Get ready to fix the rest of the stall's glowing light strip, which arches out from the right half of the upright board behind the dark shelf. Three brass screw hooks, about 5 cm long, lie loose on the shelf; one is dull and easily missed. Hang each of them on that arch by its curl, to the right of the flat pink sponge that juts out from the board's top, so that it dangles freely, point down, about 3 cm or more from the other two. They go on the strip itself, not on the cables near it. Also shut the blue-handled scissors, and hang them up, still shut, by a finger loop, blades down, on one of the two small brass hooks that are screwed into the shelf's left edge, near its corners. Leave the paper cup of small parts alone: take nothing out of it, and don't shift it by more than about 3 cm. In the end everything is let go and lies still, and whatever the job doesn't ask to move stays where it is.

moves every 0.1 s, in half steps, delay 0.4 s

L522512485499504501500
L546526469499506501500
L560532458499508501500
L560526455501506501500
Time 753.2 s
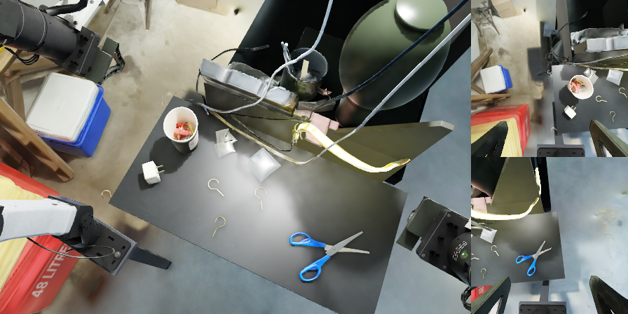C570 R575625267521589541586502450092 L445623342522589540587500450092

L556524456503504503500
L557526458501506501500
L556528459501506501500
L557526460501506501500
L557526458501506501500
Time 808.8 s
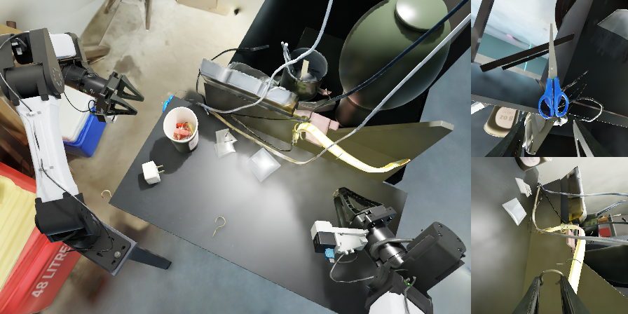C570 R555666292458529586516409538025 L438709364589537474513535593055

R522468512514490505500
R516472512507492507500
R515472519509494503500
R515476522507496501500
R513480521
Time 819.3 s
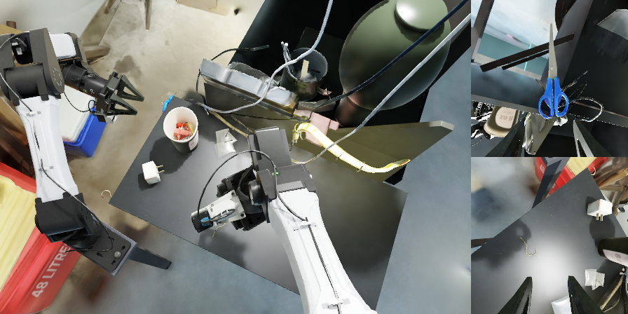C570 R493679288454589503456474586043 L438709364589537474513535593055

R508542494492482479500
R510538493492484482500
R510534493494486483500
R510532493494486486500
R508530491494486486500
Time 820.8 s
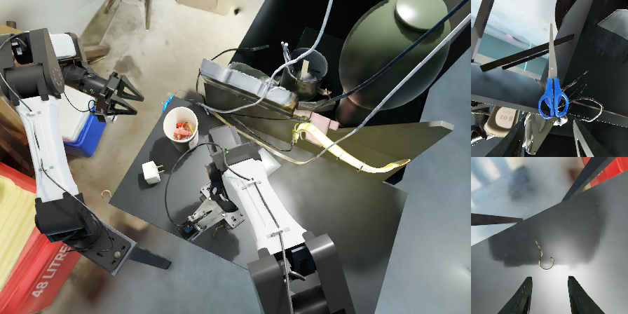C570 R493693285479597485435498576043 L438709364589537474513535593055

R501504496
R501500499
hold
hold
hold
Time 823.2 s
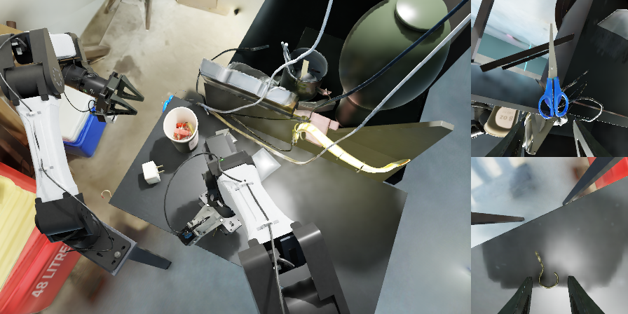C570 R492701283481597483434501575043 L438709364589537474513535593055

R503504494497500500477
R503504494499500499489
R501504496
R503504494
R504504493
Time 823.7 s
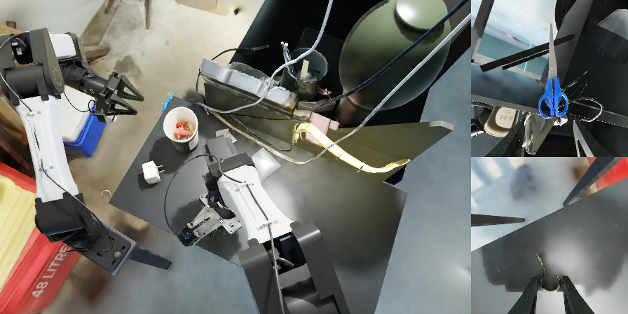C570 R492701283481597483435500576024 L438709364589537474513535593055

R503504494499500499506
R503504494
R503504494
R503504494
R503504494
R503504494
R503504494
R503504494
R519476507510508496500
R532450519524518492500
R556430528537526491500
R570412539546530492500
R584410539548532490500
R591420529546530489500
R591430523544530489500
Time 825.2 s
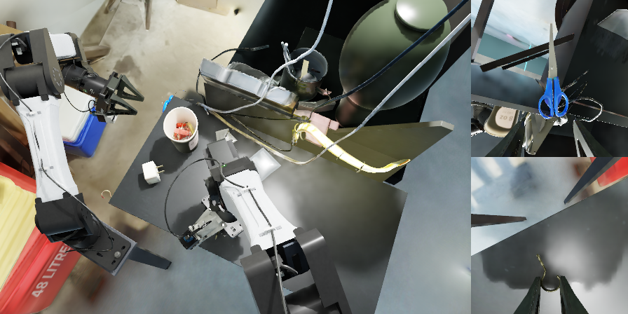C570 R494700282483598487438500578024 L438709364589537474513535593055

R591434520542528490500
R570448517532522492500
R570450514531520491500
R575450514535522489500
R568450512532518492500
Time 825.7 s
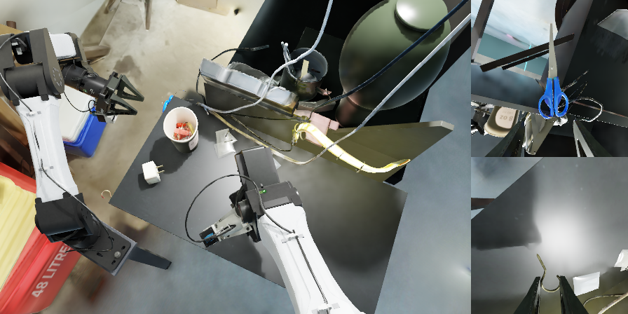C570 R512686286490597520455478586024 L438709364589537474513535593055

R571448512534518491500
R575448511535520489500
R565454507529516489500
R571452507532516489500
R579452507535518489500
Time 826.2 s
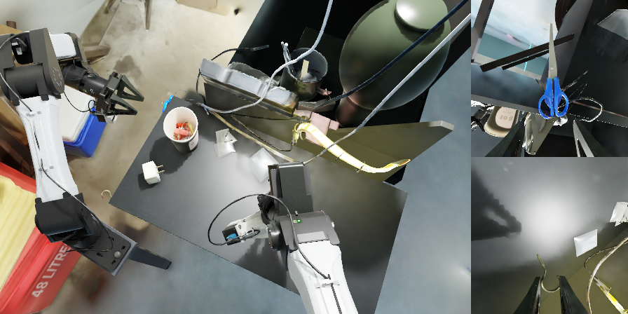C570 R524680288497593538466464587024 L438709364589537474513535593055

R568456504529516489500
R568454504529514489500
R576454504532516489500
R565456501529514489500
R564456500529514489500
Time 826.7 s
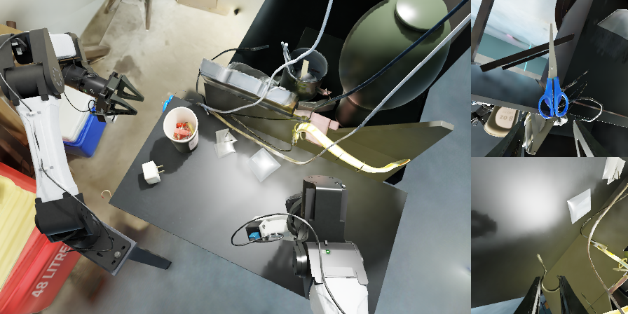C570 R539675288508584554476449583024 L438709364589537474513535593055

R569454503532514489500
R562458501528512491500
R561458500528512491500
R567456503532514489500
R558460500528512491500
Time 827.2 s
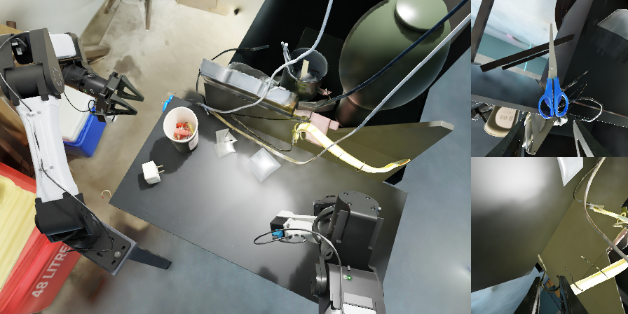C570 R553670289522571567484435574023 L438709364589537474513535593055

R559462501527512492500
R562460504530512492500
R560462504527512492500
R543484513518508495500
R530492523513504495500
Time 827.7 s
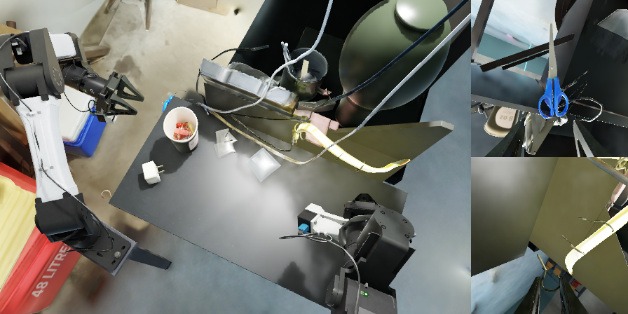C570 R567666289533558575490424564023 L438709364589537474513535593055

R525494526510504498500
R517490517508504500500
R512486514507504498500
R509482517507504498500
R508484518506504497500
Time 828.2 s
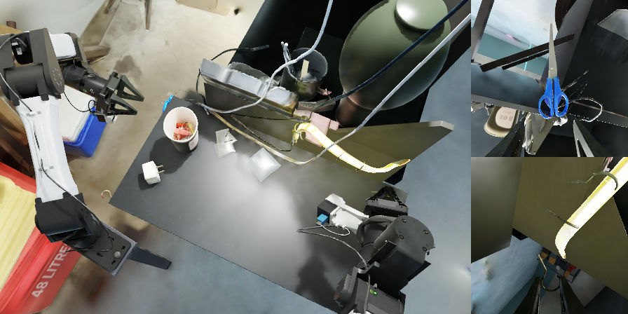C570 R576664293540547579490417554023 L438709364589537474513535593055

R506482522506502497500
R508476524507502496500
R509474525508502497500
R509466522510504496500
R509462520511504494500
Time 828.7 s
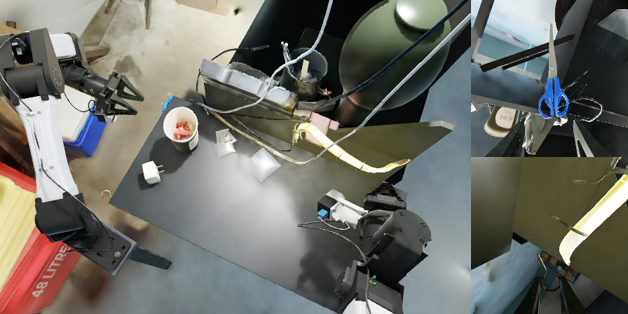C570 R576666295540547579491417555023 L438709364589537474513535593055

R512456517511504494500
R513460515511504494500
R512460514508502494500
R512462514508502494500
R512462514508502494500
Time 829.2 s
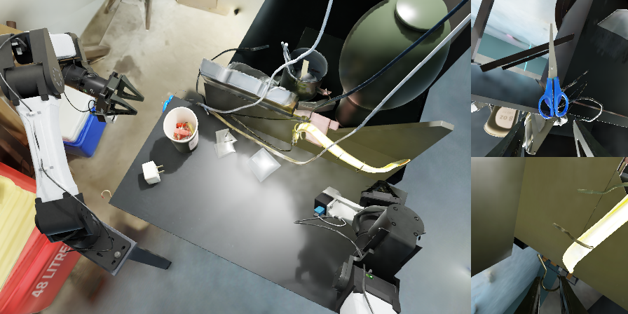C570 R575668296540548578492417555023 L438709364589537474513535593055

R507470510507502496500
R504482504
R501488501
R501490501
R501490501
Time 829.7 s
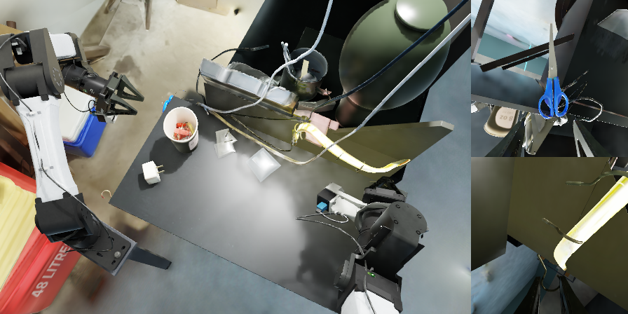C570 R577665298541545579491416553023 L438709364589537474513535593055

R501492501
R500494500
R500496500
hold
hold
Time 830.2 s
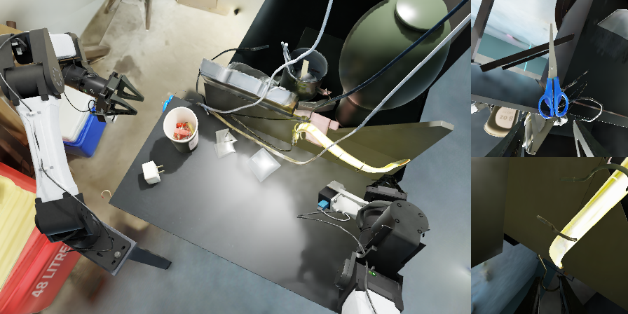C570 R577664298542545579491415553023 L438709364589537474513535593055

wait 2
R499500504
R497502509
R498506514
R499512518
R499522521
R498530520494500503500
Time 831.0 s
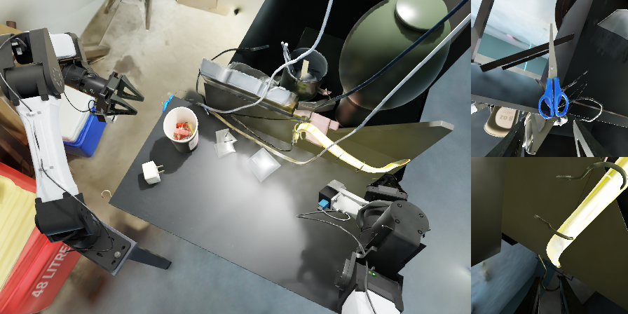C570 R577663299542543580490415551023 L438709364589537474513535593055

R499530518494500503500
R499528518494500503500
R498522514
R498520514
R498520517
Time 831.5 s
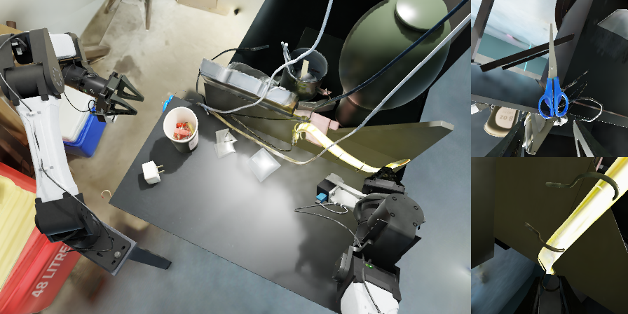C570 R576663302542542581489414550023 L438709364589537474513535593055

R498522517
R499522507
R501520496
R501518496
R501518496
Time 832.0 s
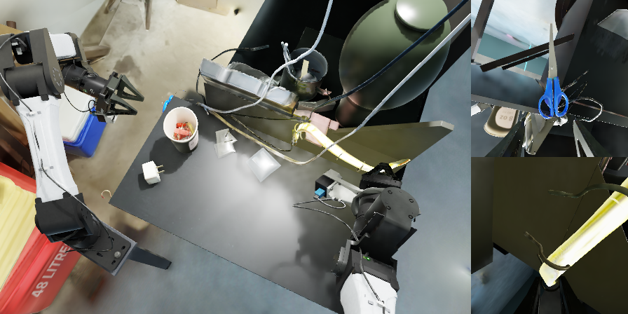C570 R576665305542542581489414550023 L438709364589537474513535593055

R501518496
R501518496
R501518496
R500518497
R498518496
R498516496
R498512496
R498510496
R498508496
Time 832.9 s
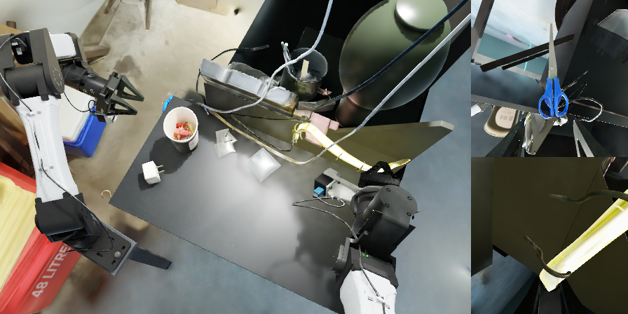C570 R576666305541543580490414551023 L438709364589537474513535593055

R497508497
R497508497
R498508496
R500506497
R498506496
R499504499
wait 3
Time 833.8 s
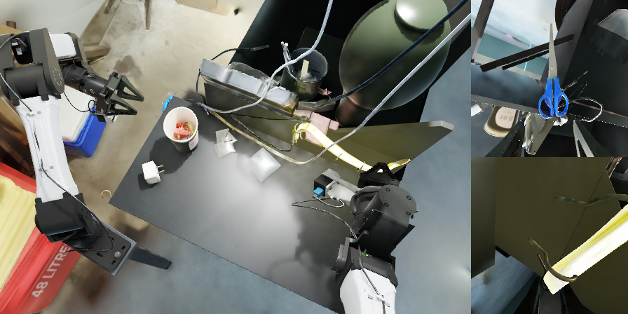C570 R576667305541543580490415551023 L438709364589537474513535593055

R500502500500500500520
R500502500500500500520
R500500500500500500510
hold
hold
hold
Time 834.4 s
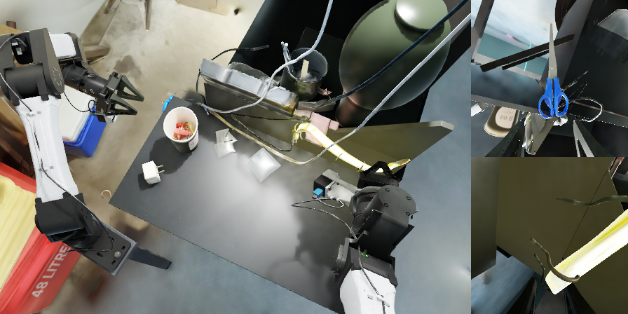C570 R576667305541544580490415552037 L438709364589537474513535593055

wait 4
R504480473
R507462446
R511416428
R510378432507496496500
R503398465511494494500
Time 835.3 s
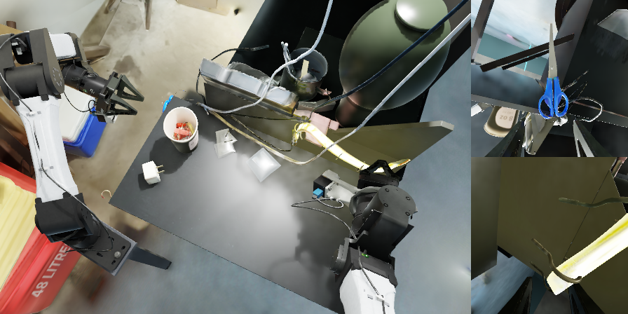C570 R576668304541546579491416553042 L438709364589537474513535593055

R501414501515492490500
R499450513511492494500
R499464510507494496500
R500464508507496496500
R503464508507496496500
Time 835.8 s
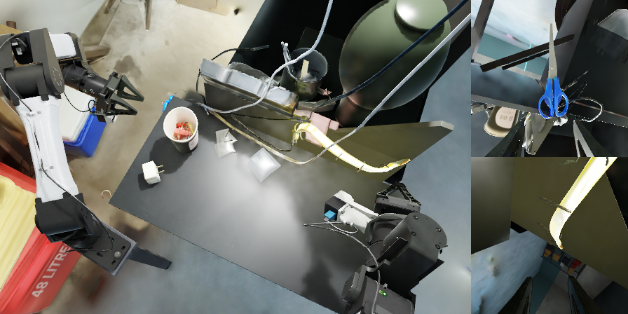C570 R578657291543547577493416554042 L438709364589537474513535593055

R502468507507498496500
R502478504506498497500
R500488503
R501494501
R500496500
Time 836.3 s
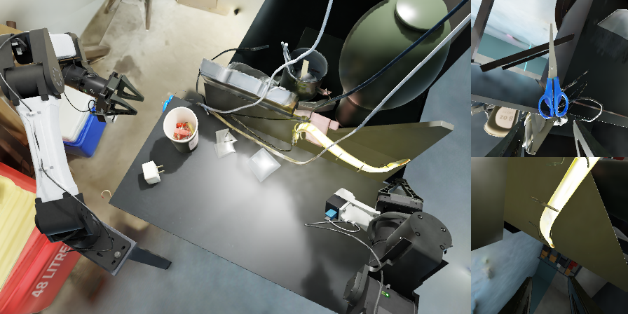C570 R578654292542545579491416553042 L438709364589537474513535593055

hold
hold
hold
hold
hold
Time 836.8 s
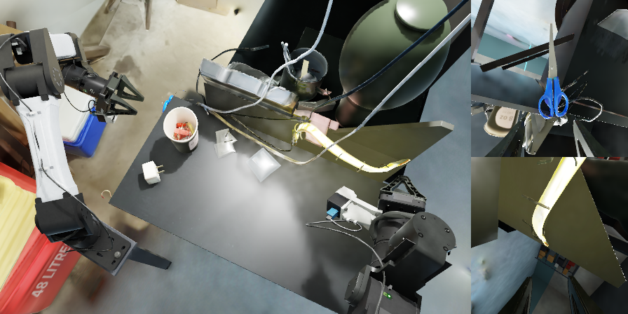C570 R577653292541544580490415552042 L438709364589537474513535593055

hold
hold
hold
hold
hold
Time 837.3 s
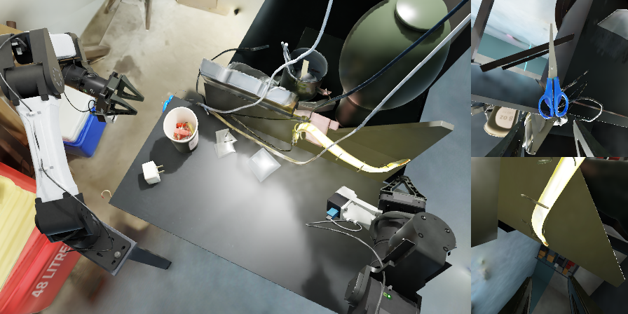C570 R577653292541544580490415552042 L438709364589537474513535593055

hold
hold
hold
hold
hold
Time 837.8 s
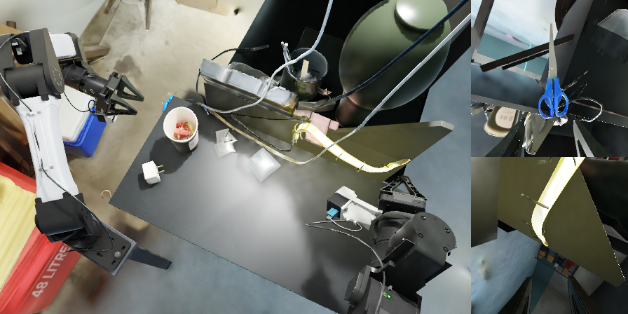C570 R577653292541544580490415552042 L438709364589537474513535593055

done
